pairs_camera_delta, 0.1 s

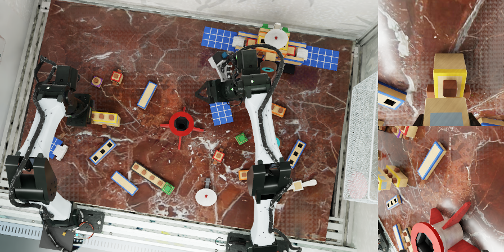R 51 -102 1243, -70 4 71, 70 -14 70, 58. L -317 -31 1310, 24 21 95, 9 -98 20, 31. Camera 1361, 0 -17 -98

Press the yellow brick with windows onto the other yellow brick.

R: position x=+0 y=+0 z=+0 grip=+1 | L: position x=-2 y=-2 z=+9 rotation rx=+1.5 ry=+0.4 rz=+1.1 grip=-31
